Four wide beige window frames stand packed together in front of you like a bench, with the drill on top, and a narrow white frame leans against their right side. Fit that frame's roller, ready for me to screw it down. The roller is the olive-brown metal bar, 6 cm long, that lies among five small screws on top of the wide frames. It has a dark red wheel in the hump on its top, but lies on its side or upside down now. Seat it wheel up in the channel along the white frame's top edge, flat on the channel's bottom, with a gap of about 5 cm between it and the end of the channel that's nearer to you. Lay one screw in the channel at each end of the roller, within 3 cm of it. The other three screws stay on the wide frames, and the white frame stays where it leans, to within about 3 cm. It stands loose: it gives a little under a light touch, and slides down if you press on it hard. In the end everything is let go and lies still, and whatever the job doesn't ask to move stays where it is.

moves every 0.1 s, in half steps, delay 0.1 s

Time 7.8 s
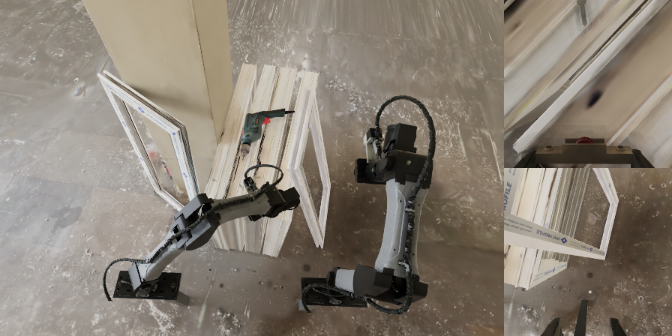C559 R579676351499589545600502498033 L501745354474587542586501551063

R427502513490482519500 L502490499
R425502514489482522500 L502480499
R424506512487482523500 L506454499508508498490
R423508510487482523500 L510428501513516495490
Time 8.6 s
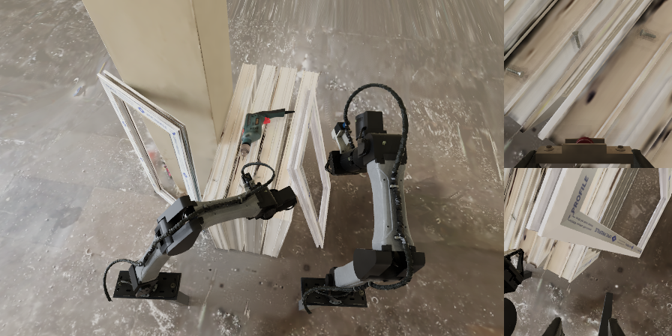C559 R558679357476591533597519517032 L500732353485584553592492539063

R422504508486480521500 L538444536547552481490
R422504508485480522500 L543442538548554479490
R421504507485480522500 L549436539550554475504
R423506506485482522500 L552428540551554472500
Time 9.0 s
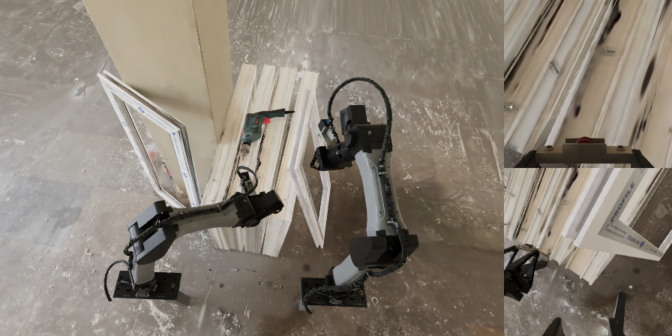C559 R547681360465590525592528526032 L499726355505574568598483512063

R424508503485482522500 L555422543552556469490
R425506505486482524500 L553420542550556470490
R423506506486482524500 L556416540549558469490
R423508506485480522500 L559412534551560468490
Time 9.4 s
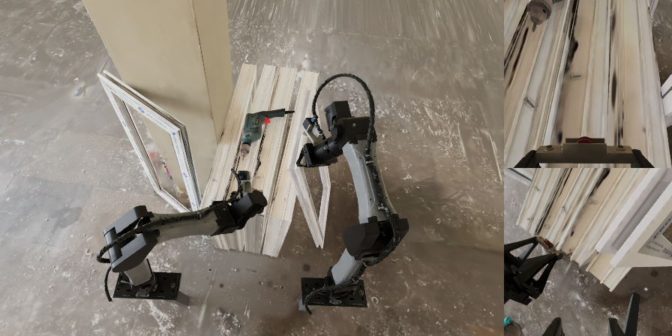C559 R538683363457589517588536531032 L500721358525560576596476487063

R422510504486480521500 L558406527551562468490
R424512503486482521500 L556402524552562467490
R431512499487484518500 L554400519550560466490
R436510503491486516500 L551400513548558467490
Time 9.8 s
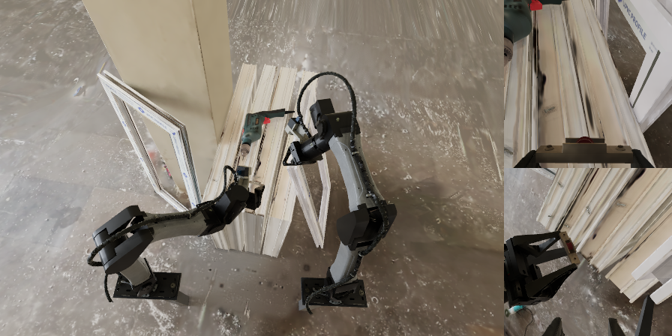C559 R526687365448585507581546537032 L503714363552541575586473456063

R445508503493490515500 L547406506543552470504
R452510504496492514500 L544414501540546473490
R464508501497494511500 L538428498533540477493
R470510498496496509500 L532444496528534480493
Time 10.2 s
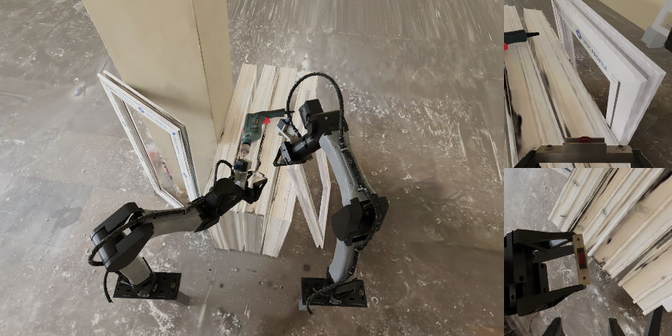C559 R520689366444583502576550540032 L506705365569524568573473437063

R477512496494498506500 L525460495521526484493
R481512494492498507500 L522472495517520489490
R484508495494498506500 L520484496511516492490
R485508494494498506500 L517488498510512492490
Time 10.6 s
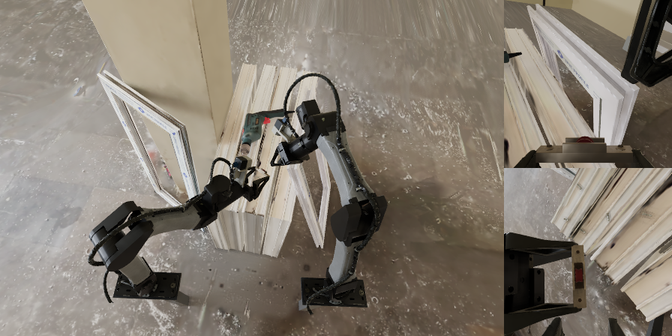C559 R518690367443582502576551541032 L507700365575516564566474429063

R487506493493498504500 L516490500508510493504
R487506493493498504500 L514492501508508493500
R489504492493498504500 L512492500508506493490
R494504494 L508486502506504494490
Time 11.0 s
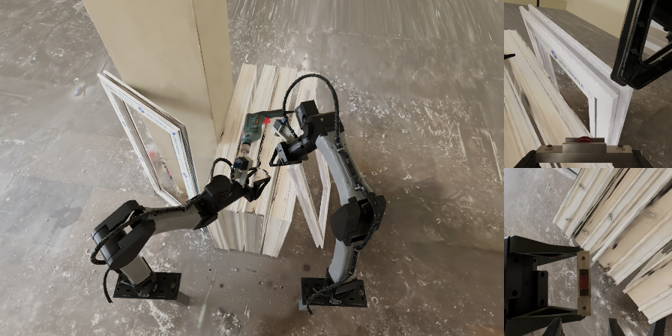C559 R517690367442582501575552541032 L509701365578515561563475426063

R497500495 L505484502506502494490
R500500496 L503488501503502496504
R501500497 L501492502
R501502497 L501498502500500500490
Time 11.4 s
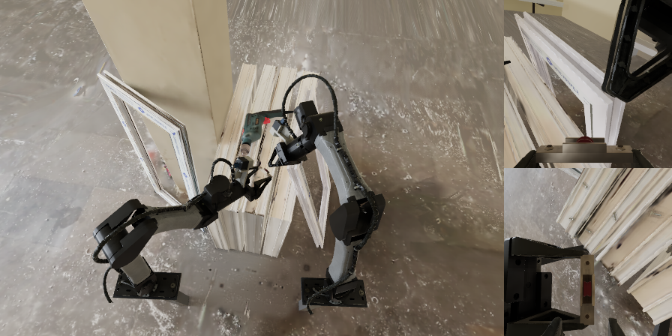C559 R516691366441581500574554540032 L510699365579511560561476424063

hold
hold
L501500502500500500504
R491512500
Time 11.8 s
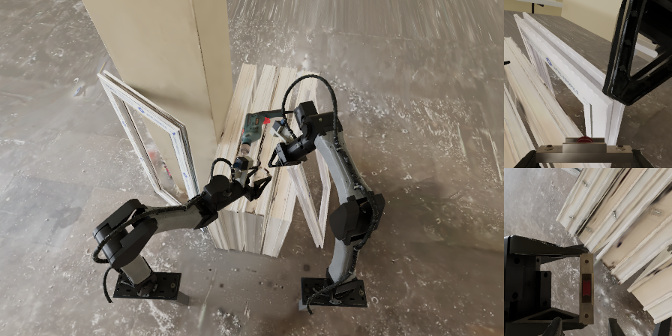C559 R516691366441581499574554540032 L509699365579511560561476424063

R483522502 L501500502500500500490
R479528503
R484516509505502502500
R489510513508502502500 L501498502500500500504
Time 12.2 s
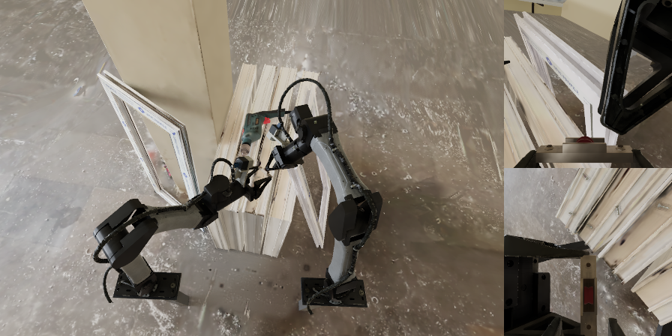C559 R513695365442581496574555538032 L510699365579511560561476424063

R490506515510502501500
R488506511510502501500 L500500500500500500490
R487504509510500501500
R491500509510502501500
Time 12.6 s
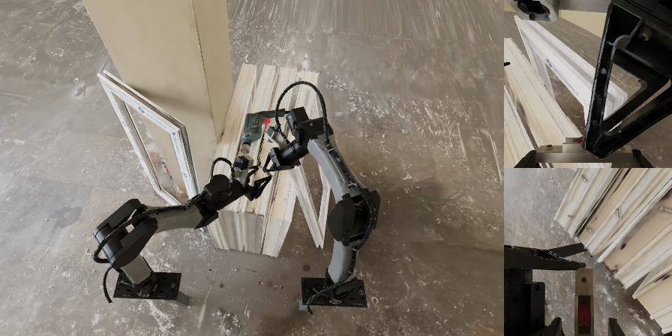C559 R512697365441581496574555538032 L510699365579511560561476424063

R494498510510502501500
R493500508510502501500 L499502498500500500504
R495496507509500500500
R497492506510500501500 L499502498500500500490
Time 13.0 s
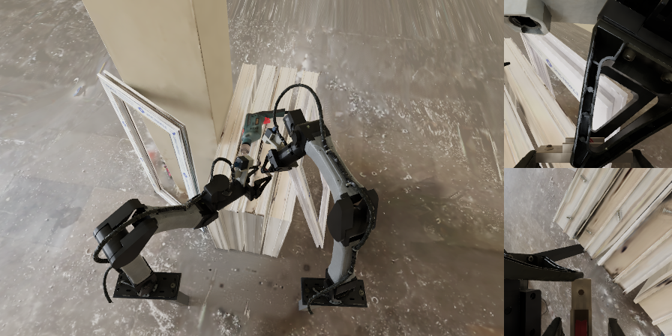C559 R510700366441581496574556538032 L510699365579511560561476424063

R500488509510500501500
R502488508510502501500
R502488508509502500500
R503488505509502500500
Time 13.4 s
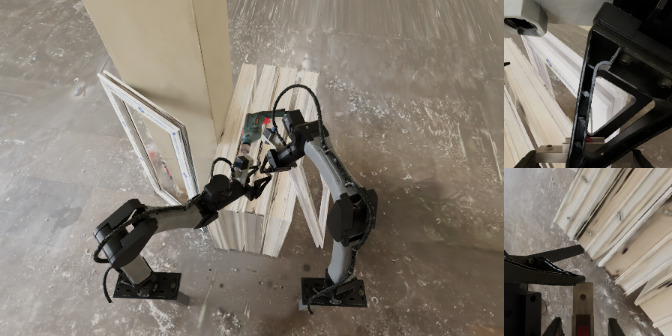C559 R509700366441581497574556538032 L510699365579511560561476424063

R503486505509500500500
R504488503507500501500
R504490503
R503494501 L499504498
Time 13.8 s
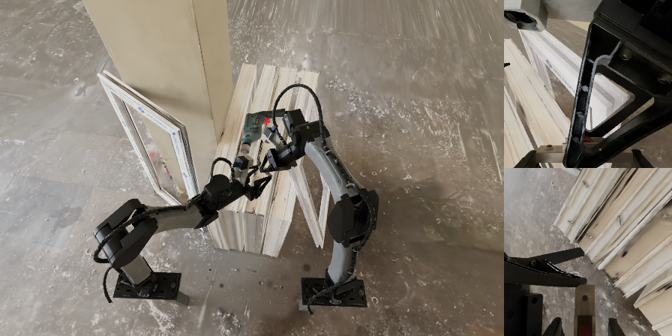C559 R509699366440580499573555540032 L510698365579510560561476424063

L499504498
L500504500
L500504500
hold
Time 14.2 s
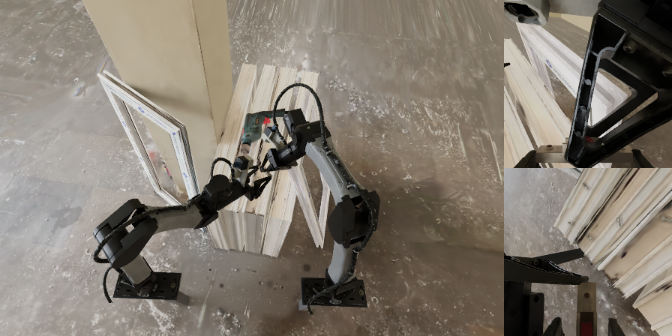C559 R510699366441580500574555540032 L510699365579511560561476424063

hold
R504498503
R506492506
R504492507 L500502500498500501504
R503494505 L500502500498500501490
R502500504 L500500500498500501493
R503504501 L500500500498500501493
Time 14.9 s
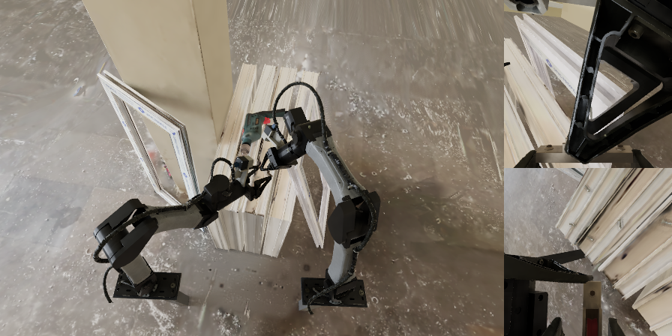C559 R509697367440580501573554542032 L510699365579511560561476424063

R504504503 L500502500498500501493
R502504504
R502504504
R500506504
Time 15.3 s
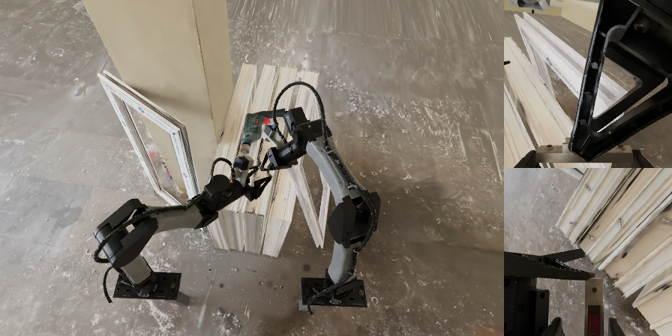C559 R510697366440580500573554542032 L510699365579511560561476424063

R501510502
R501510502 L500494500
R501504502 L500494500
L500494500
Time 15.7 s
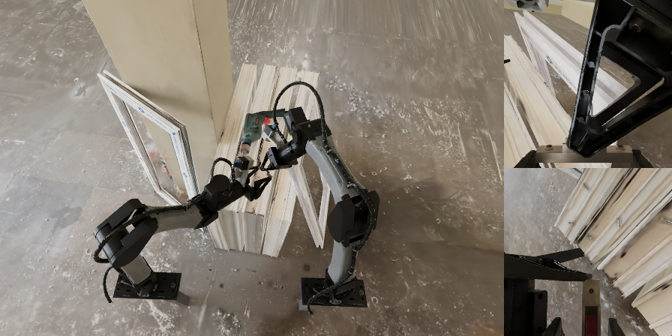C559 R510698367441581499573554541032 L510700365579512560561476425063

L500494500
L500494500
L500494500
R497504499 L500494500
R498510496 L500494500
R498512496 L500494500
R498512496 L500494500
R498504496 L500494500
L500494500
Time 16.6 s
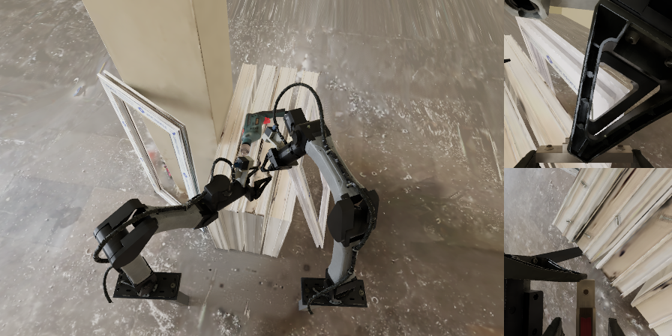C559 R510699367441581499574554540032 L510700365579512560561476425063

R496500497 L500494500
R498498496 L500494500
R496494497 L500494500
R498492496503500501475 L500494500
